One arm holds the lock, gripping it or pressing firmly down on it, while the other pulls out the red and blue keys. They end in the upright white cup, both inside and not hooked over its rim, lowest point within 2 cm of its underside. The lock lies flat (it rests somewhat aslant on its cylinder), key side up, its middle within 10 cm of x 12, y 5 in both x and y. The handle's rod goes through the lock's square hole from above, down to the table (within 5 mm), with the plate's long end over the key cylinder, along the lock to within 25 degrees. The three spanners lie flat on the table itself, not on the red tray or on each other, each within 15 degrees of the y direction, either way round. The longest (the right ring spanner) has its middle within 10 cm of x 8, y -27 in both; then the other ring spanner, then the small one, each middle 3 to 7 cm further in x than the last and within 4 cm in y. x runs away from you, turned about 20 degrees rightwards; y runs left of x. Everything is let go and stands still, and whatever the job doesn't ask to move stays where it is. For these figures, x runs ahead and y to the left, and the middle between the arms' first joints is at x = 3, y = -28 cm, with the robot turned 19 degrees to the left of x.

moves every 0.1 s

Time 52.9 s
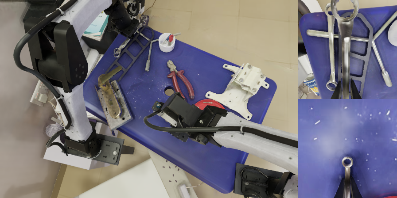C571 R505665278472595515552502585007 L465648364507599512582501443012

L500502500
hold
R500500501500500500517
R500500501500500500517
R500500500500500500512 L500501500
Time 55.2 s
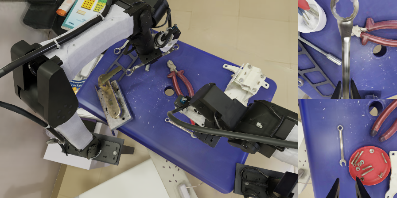C571 R523640272476596515558502581023 L487640330510599507545502411012

R543484491500505500500 L516494463499516500490
R529485495502503501500 L512494473500512500490
R528486495502503501500 L509496473500512500490
R534488493500503500500 L509498468500514500490
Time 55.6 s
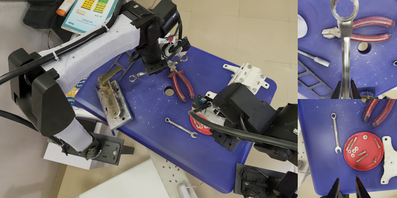C571 R533636270477596516562502579023 L492639321510599505532501405012

R543485491500504499500 L511499462500516500490
R528487494 L508498473500513500490
R527488494502502501500 L506499474500512500490
R534489491500503500500 L506502469500514500490
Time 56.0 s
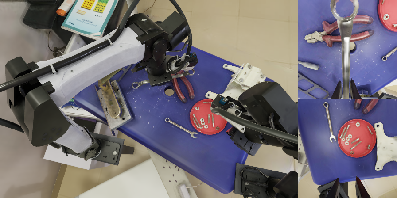C571 R544632268479596516566502575023 L496639311510599503518501402012

R542486489500504500500 L507504461500516500490
R538485490501502500500 L508505458500518499490
R534486491501501500500 L508506460500518499490
R530487492502500500500 L507507461500517499490
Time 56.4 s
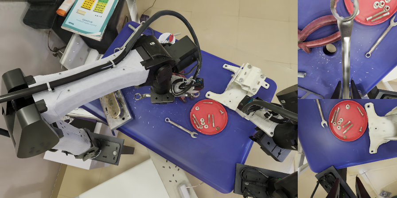C571 R557629264482597515571502571023 L498641297509600501500501400012

R525486494503500501500 L505510461500517499490
R521485496504499501500 L503512460500517499490
R519485497504499501500 L502513459500517499490
R516485498504499501500 L502513459500517499490
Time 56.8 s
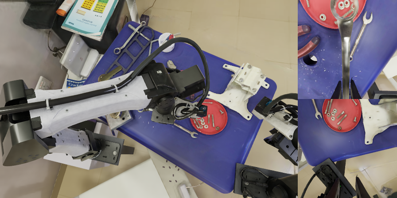C571 R565627262483597515573503569023 L500645283509600499481501402012

R513485498504499502500 L501513460500516499490
R512486498504498501500 L501514460500516500490
R507488499504498501500 L500509474500511500490
R506488499504498501500 L500510474500511499490
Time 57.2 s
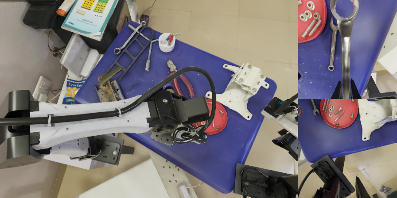C571 R569626262482597515572503569023 L500648271507600498466500406012

R507489499503500501500 L501512471500512499490
R508488499504500501500 L499513467499513500490
R505489499504500501500 L499517474499510500490
R502490499504499501500 L500520482499507500490
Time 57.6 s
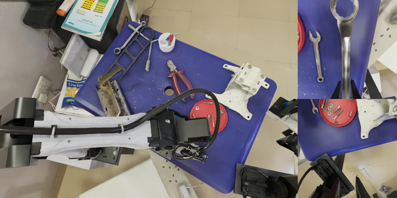C571 R571625261482597515572503569023 L501652262509600497453501412012

R501491500503499501500 L498521486499505501490
R501491500503500501500 L497521491499503502490
R501491500504500501500 L496522495499502503490
R501491500504501501500 L496521498499501503490
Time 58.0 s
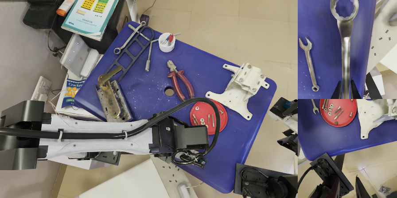C571 R571624261482597516572502569023 L502656259510599497450502413012

R500494500 L496520498
R500496500 L496516498
R500498500 L496515498
L496516498
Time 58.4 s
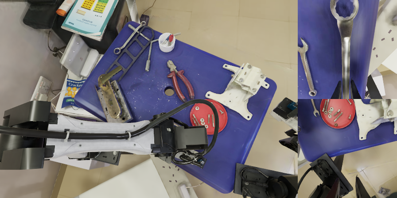C571 R571622261481596519572500569023 L502659259510599497450502413012

L496518498
L495516498499501503490
L495513498
L496510498
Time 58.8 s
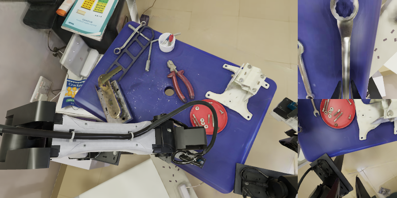C571 R571622261481596519572500569023 L501661259510599497450502413012

L496509498
L496509498
L496509498
L497508498
L498505498
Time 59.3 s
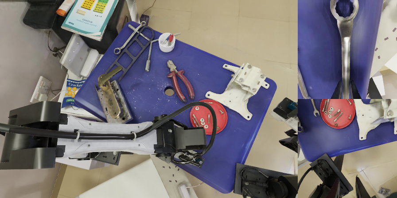C571 R571622261481596519572500569023 L501663259508600497450501413012

L500502498
hold
hold
hold
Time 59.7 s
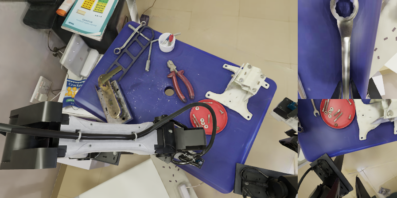C571 R571622261481596519572500569023 L500663259507600496450500414012

hold
hold
L500499500500500500523
L500499500500499500523
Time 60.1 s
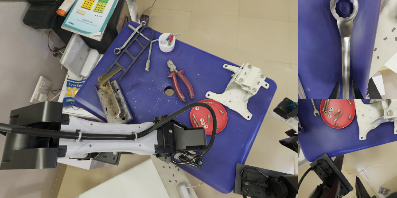C571 R571622261481596519572500569023 L501663259507600496449500414025

L500499500500499500517
hold
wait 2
L503489505
L506479510
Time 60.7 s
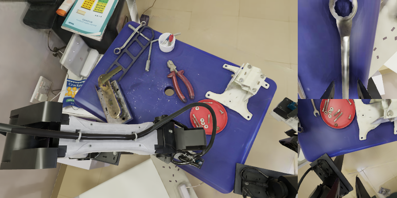C571 R571622261481596519572500569023 L500662259506600496449499414034

L511466523500497498500
L515458535500495495500
L511465544499491494500
L507474545499489493500
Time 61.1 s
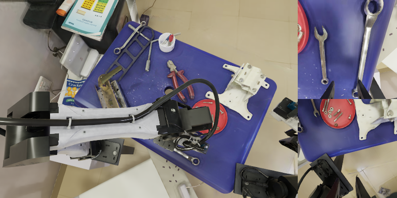C571 R571622261481596519572500569023 L502654269506600495457498410034

L502480545498488493500
L501483531499492494500
L502483531499492494500
L502482535499490494500
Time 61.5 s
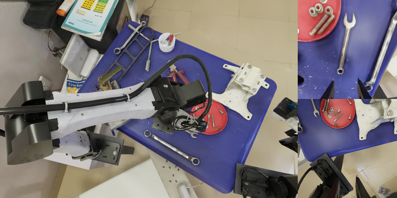C571 R571622261481596519572500569023 L501652280510599494469497405034

L501481545499487494500
L501485533499491495500
L499488532498491496500
L496491535497490497500
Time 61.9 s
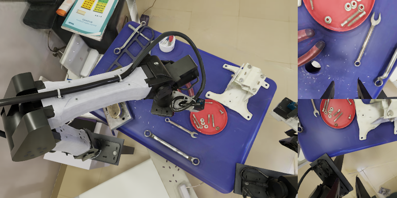C571 R571622261481596519572500569023 L500648291515599494481497402034

L495491544497487496500
L497493533498490497500
L495494531498491497500
L493494534498489497500
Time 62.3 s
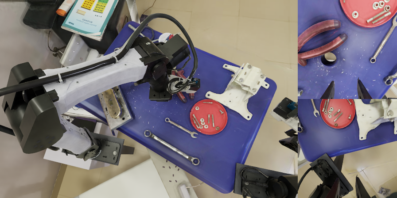C571 R571622261481596519572500569023 L499647303518598494495495400034

L489493543497486497500
L492494532498490498500
L491496531498490497500
L489496534497489497500
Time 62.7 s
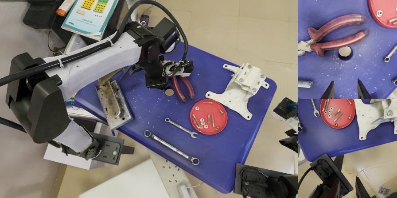C571 R571622261481596519572500569023 L495647313521598494508492401034

L485496542497486497500
L489497532498490497500
L488497530498490497500
L485498533498489497500
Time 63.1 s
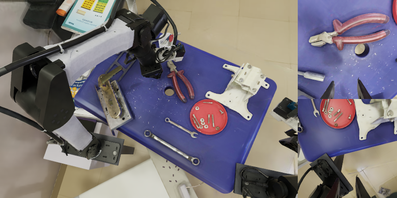C571 R571622261481596519572500569023 L491647322523597495519490402034

L480498541497486496500
L484499530498489497500
L485499528498489497500
L484499531498488497500
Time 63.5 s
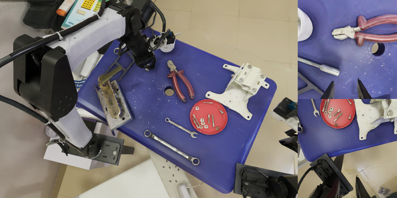C571 R571622261481596519572500569023 L485648334527596496532487406034

L479499539497485497500
L482500530497488497500
L483500529497488497500
L482499532497487497500
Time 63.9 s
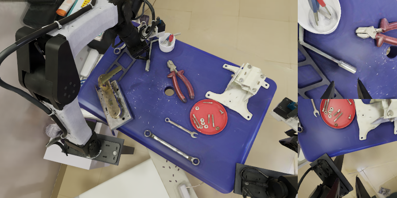C571 R571622261481596519572500569023 L479649344529596497543484411034

L478500539497484496500
L482500529498487497500
L482500528497488497500
L482499532497487497500
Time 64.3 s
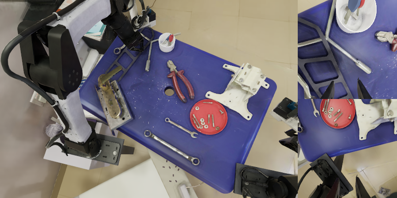C571 R571622261481596519572500569023 L474649353532595499554481418034

L477500540497484496500
L480502529498487497500
L480502528498487497500
L481500531497487497500
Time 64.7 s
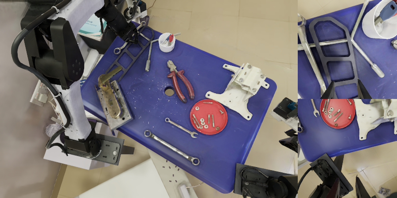C571 R571622261481596519572500569023 L468650363534594501564478426034

L479500535497486497500
L478504532497485497500
L482505527497487497500
L486505522497489497500
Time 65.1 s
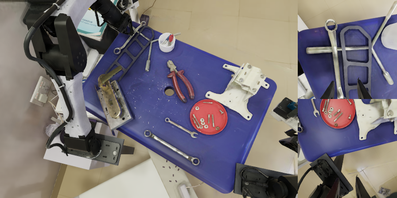C571 R571622261481596519572500569023 L463652373535594503572475436034

L492508515498492498500
L496510509499495499500
L498510505499496499500
L498510506
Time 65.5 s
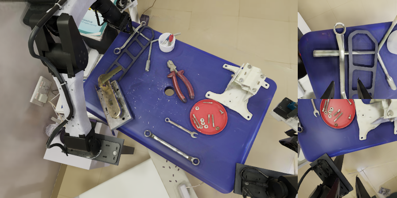C571 R571622261481596519572500569023 L462654375536593504575474439034

L498510503
L499513500497498499500
L500514500
L501515500
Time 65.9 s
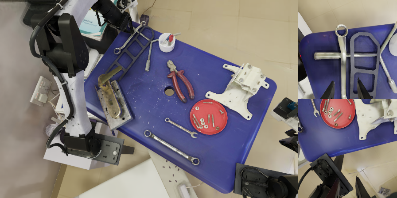C571 R571622261481596519572500569023 L462655376536593505575474440034

L500514499
L498512498
L498510498
L498509498
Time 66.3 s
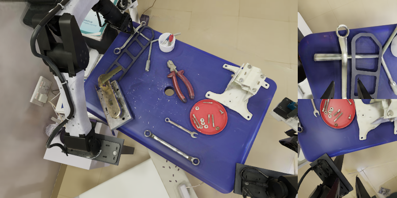C571 R571622261481596519572500569023 L462656377536593505576474440034

L498509498
L498509498
L498508498
L499505499
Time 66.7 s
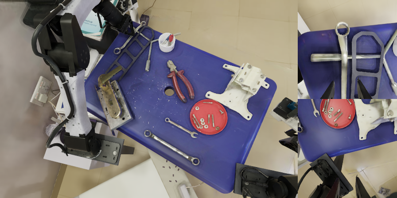C571 R571622261481596519572500569023 L462658376536593503576472441034

hold
hold
hold
L500503501501500500491
L501506501501500500491
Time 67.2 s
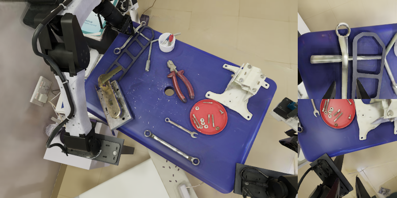C571 R571622261481596519572500569023 L463659376537593504576473441030

L501508499500500501495
L502507499
L503507500
L503508500
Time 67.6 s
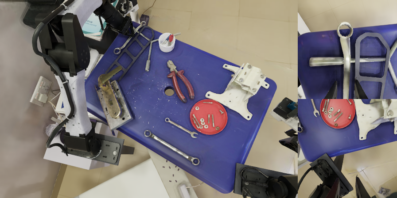C571 R571622261481596519572500569023 L463661377537593505576473441026

L502507499
L502505498
L502502498
L502501499
L502501499
L502501499
L502501499
L502501499
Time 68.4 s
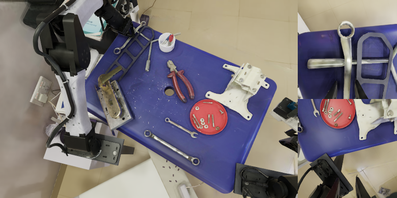C571 R571622261481596519572500569023 L463662377537593504576472441026

L501501499
hold
hold
hold
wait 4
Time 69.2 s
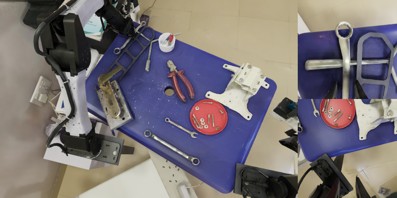C571 R571622261481596519572500569023 L463662376537593504576473441026

L499501500500500500474
L499501500500500500474
L499501500500500500489
L499501500499500500490
L499501500499500500490
L499491500
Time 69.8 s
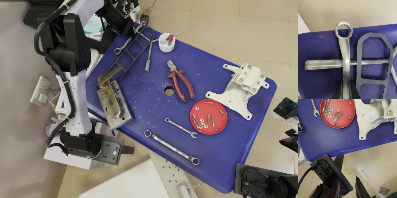C571 R571622261481596519572500569023 L463663376536593504576473441011

L499482500
L499467502
L500453506503500499490
L502458511506500498490
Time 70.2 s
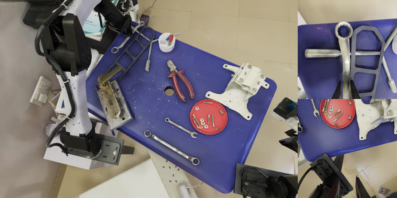C571 R571622261481596519572500569023 L463657375534594500577472442011

L503470512507500497490
L502481507505500497490
L503482505504500497490
L502482505504500497490
L502482505504500497490
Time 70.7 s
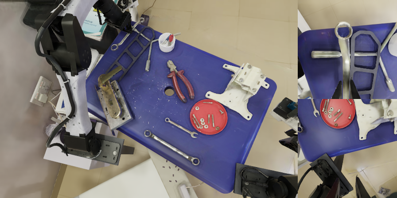C571 R571622261481596519572500569023 L463655376534594501577473442011

L502482505504500497490
L503484504504500498490
L503487503503500498490
L502488502
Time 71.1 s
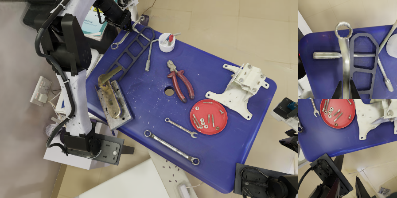C571 R571622261481596519572500569023 L463653376535594502577473442011

L501489502
L501491501
L501492500
L500495500
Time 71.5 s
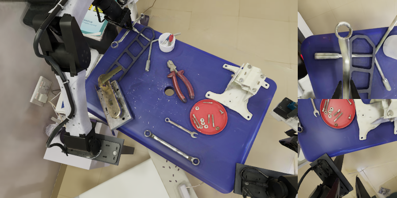C571 R571622261481596519572500569023 L464651377536593504576473441011

L500498500
hold
L500502499
L499502499
L499502500
L500502499
L500502499
L500502500
L499502499
L500502500
L507497490500504500490
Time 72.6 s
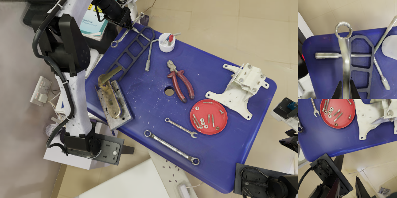C571 R571622261481596519572500569023 L464650377536593505576473441011

L514491481500507500490
L522485471500511500490
L528479468502514500490
L529479466502516500490
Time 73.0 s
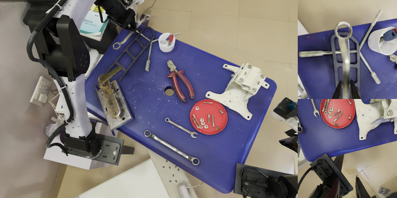C571 R571622261481596519572500569023 L470645369537593502570474434011

L518488476501511500490
L516491476500511500490
L518492472500512500490
L522487468500514500490
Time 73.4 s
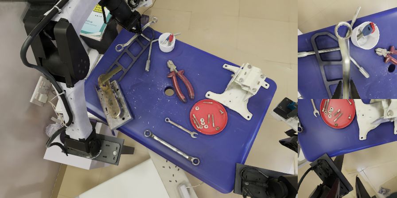C571 R571622261481596519572500569023 L475641363537593500564474427011

L520488474501512500490
L520487475501512500490
L519489472500512500490
L521488468500513500490
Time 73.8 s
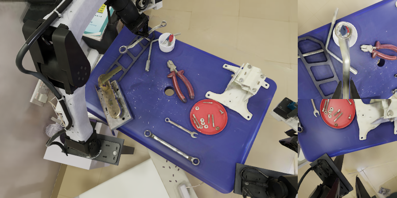C571 R571622261481596519572500569023 L482635355537593496555475420011

L518491474501511500490
L518490473501512500490
L518491470500513501490
L521490466500514501490
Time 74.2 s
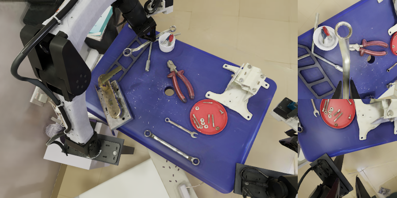C571 R571622261481596519572500569023 L490629345536593493543476413011

L517493474501512501490
L515495472501512500490
L515497468500513501490
L517497463500515501490
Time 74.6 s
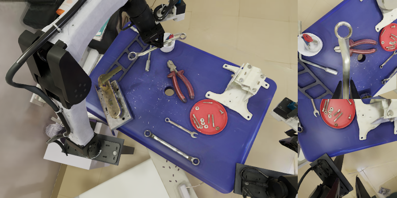C571 R571622261481596519572500569023 L496626336535593490532478408011

L514499471500513501490
L512502470501513501490
L511505466501514501490
L512506459501516502490
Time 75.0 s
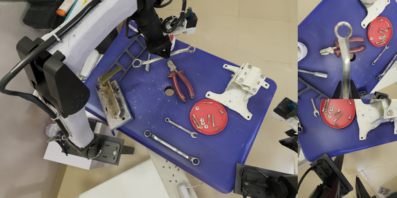C571 R571622261481596519572500569023 L500624326534593485521477405011

L511504470502513501490
L509508472502512501490
L508513470502513501490
L508516463502515502490
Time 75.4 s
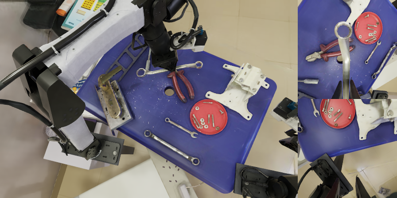C571 R571622261481596519572500569023 L505625313531593481506478403011

L506513472502512501490
L504515473503512501490
L502519471503513501490
L502523463502515502490
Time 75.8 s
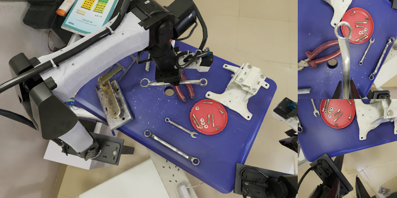C571 R571622261481596519572500569023 L507629303529593479493480402011

L502518472502512502490
L500520474502511502490
L499523472503511501490
L498528465502513502490
